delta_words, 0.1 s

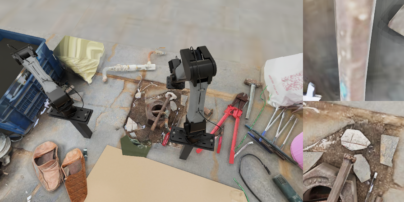R 133 940 669, 2 90 43, 100 0 -5, 39. L -649 1143 697, -24 94 23, 82 32 -47, 18. Camera 1192, 0 86 51, 100 0 0

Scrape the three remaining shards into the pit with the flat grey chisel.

R tipaway 0 open 1 L right 4 down 2 away 10 tipaway 3 cw 1 tipright 2 close 18
